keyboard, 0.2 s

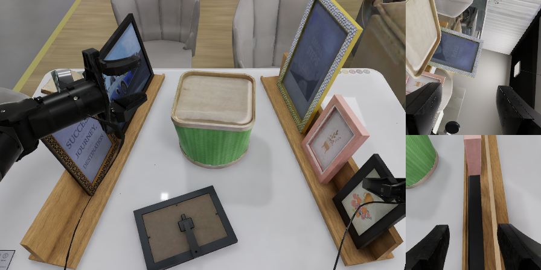R 365 538 341, -31 68 67, 95 29 15, 50. L -127 350 447, 70 14 70, -1 -98 20, 54. Camera 706, -1 75 67, 100 1 0

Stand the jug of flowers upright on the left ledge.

R> r1 l3 x1
